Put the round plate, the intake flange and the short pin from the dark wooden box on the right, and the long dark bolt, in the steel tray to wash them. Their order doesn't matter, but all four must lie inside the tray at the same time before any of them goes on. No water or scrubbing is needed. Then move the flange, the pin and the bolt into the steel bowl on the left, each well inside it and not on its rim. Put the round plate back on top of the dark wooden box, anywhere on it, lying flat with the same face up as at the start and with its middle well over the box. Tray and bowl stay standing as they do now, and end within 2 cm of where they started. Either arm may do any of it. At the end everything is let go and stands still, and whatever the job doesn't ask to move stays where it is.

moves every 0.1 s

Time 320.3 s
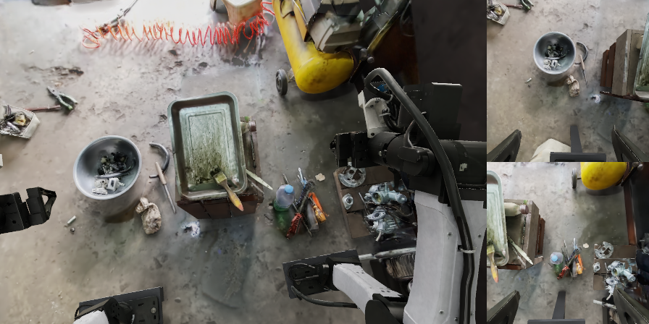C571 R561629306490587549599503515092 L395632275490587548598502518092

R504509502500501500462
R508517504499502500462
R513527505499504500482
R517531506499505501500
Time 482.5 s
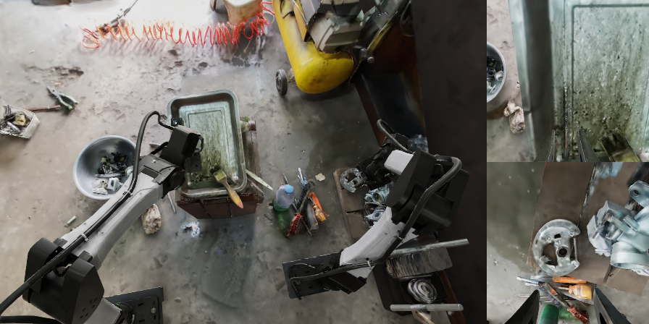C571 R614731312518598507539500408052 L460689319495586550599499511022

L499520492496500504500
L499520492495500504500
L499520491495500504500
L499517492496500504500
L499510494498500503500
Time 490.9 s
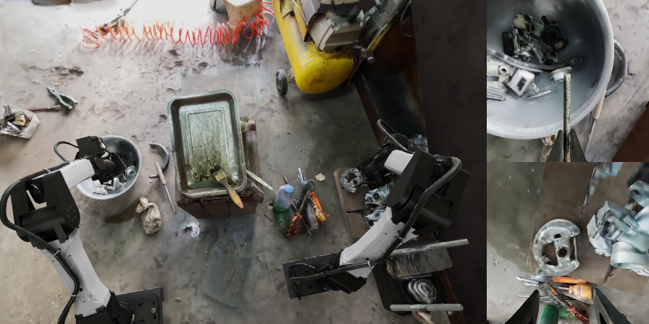C571 R614731312518598507539500408052 L381748325494596528584490553006

L473523517504498498495
L474524516503498498495
L475524516504499498495
L477525515504499498495
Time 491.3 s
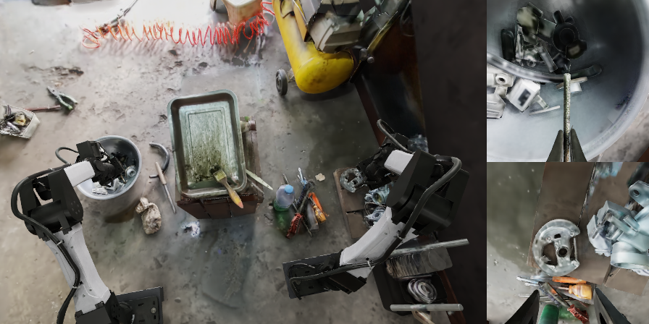C571 R614731312518598507539500408052 L376759326495596526582489557006

L480523514504499499495
L484513515504500499495
L487508515505501500495
L488505516506501500495
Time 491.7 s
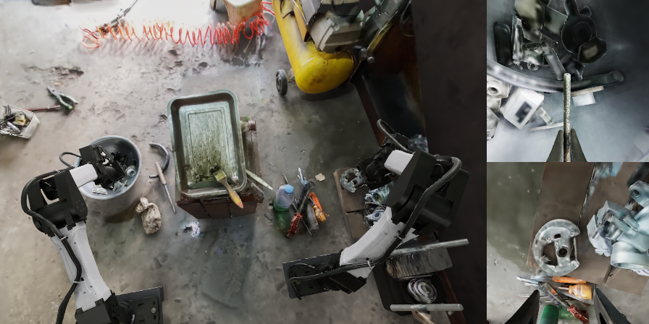C571 R614731312518598507539500408052 L372770326496597525580488558006

L489505515505501500495
L490505512504501499495
L490501512504501500495
L490498512505501500495
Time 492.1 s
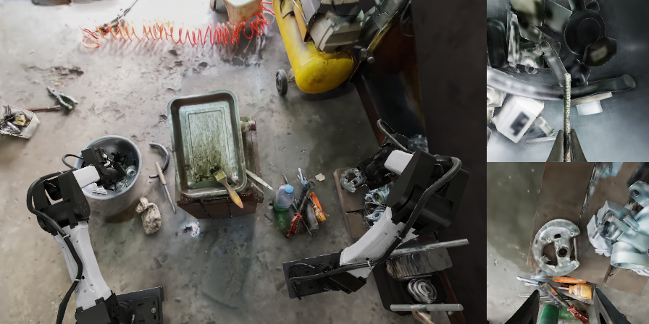C571 R614731312518598507539500408052 L372774326496597525580488559006

L491498511505501500495
L493499510504501500495
L494500508504501500495
L495502507504501499495
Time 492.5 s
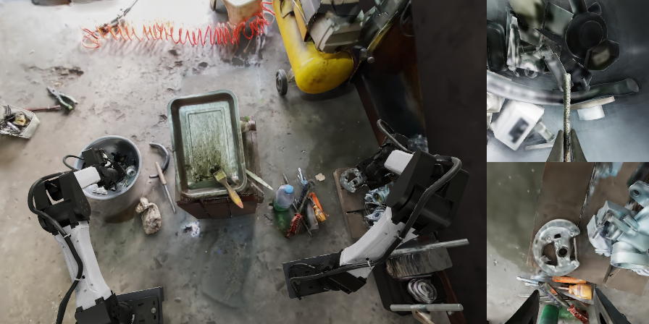C571 R614731312518598507539500408052 L371775326495596527580488559006

L495501506503501499495
L495498505
L496498505
L496498505
L496498505
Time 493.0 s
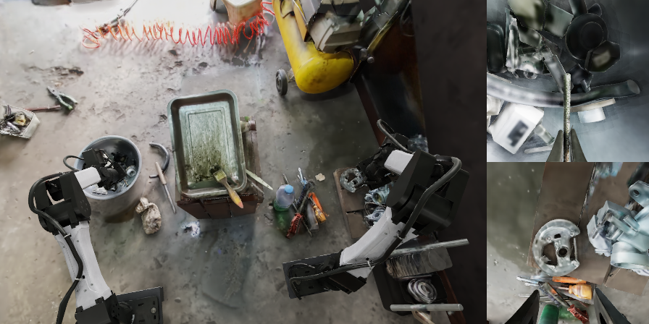C571 R614731312518598507539500408052 L371776327495596528580487558006

L496498505
L496498505502501499514
L497498504501501500514
L498498503501501500511
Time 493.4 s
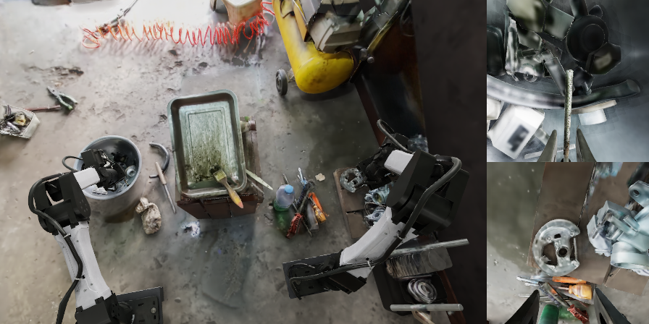C571 R614731312518598507539500408052 L370777327496596528580486558018

L498496504
L498495504
L498496503
L499496503
L499496503
L499496503
L499496502
L499496502
L499497502
L499497502
L499497502
L499497502
L499497502
L499497502
L499497502
L499497502
L499497502
L499497502
L499497502
L499497502
L499497502
L499498502
L499498501
L499498501
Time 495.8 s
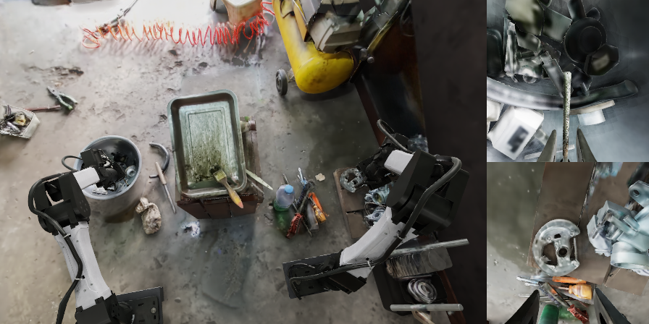C571 R614731312518598507539500408052 L370776328497596529581486557018

hold
hold
hold
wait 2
L500493499
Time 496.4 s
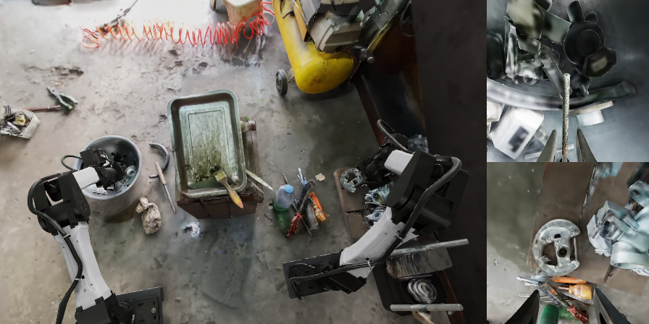C571 R614731312518598507539500408052 L370776328496595530581485557018

L500485499
L501470498
L502460495
L504451491
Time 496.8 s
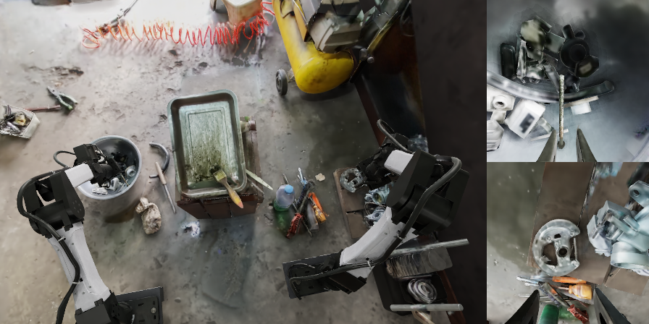C571 R614731312518598507539500408052 L369766329496595531581485557018

L505447488
L506447485
L506449483
L505472485497500499500
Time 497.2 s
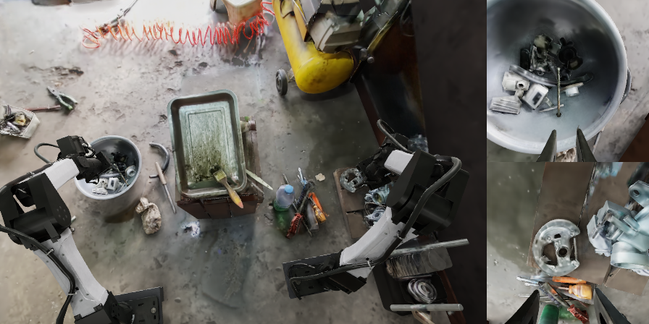C571 R614731312518598507539500408052 L370743328495594532581485557018

L504493488497500499500
L505510487495500498500
L506515485494500497500
L505514487495500498500
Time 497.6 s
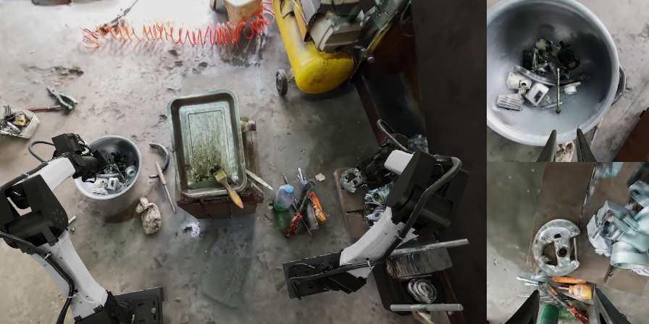C571 R614731312518598507539500408052 L370740328495594533581485557018

L504513489496500498500
L504512489496500498500
L503511492497500499500
L503509494
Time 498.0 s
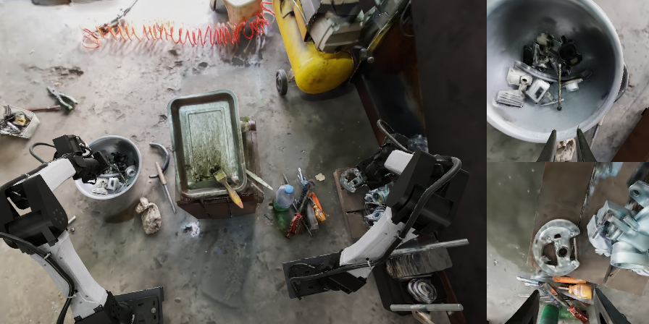C571 R614731312518598507539500408052 L370741326496595531581485557018

L502508496
L502507497
L502506498
L502506498
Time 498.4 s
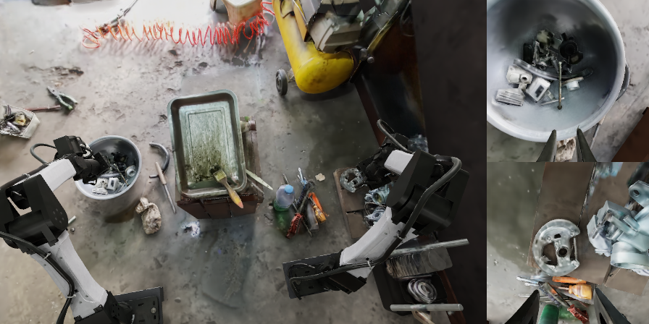C571 R614731312518598507539500408052 L371742325496595530581485557018

L502505499
L501503500
hold
hold
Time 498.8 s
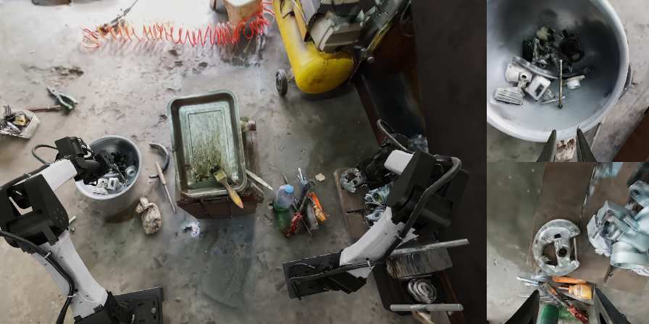C571 R614731312518598507539500408052 L371743325496596529580486558018

hold
hold
hold
hold
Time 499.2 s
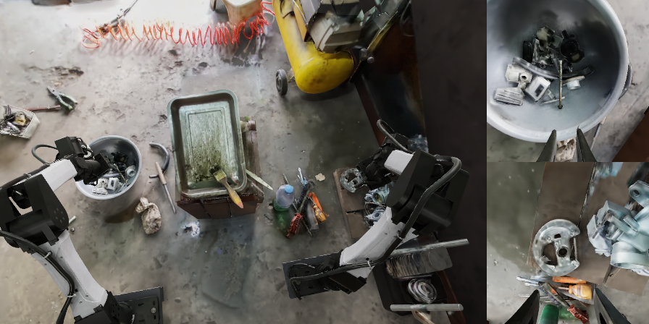C571 R614731312518598507539500408052 L371743325496596529581485558018

hold
hold
hold
hold
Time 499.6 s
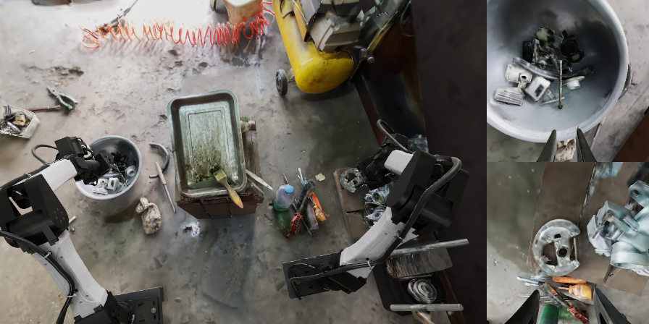C571 R614731312518598507539500408052 L371743325496596529581485558018

hold
hold
hold
hold
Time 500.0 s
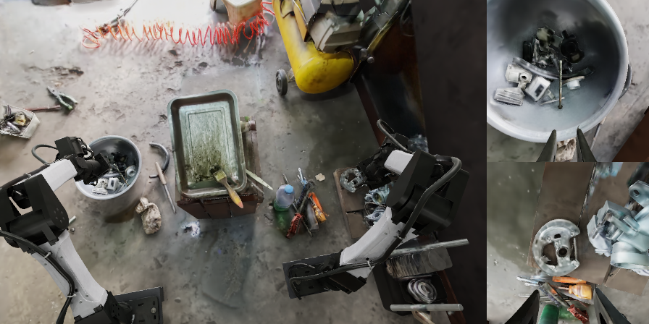C571 R614731312518598507539500408052 L371743325496596529581485558018

done
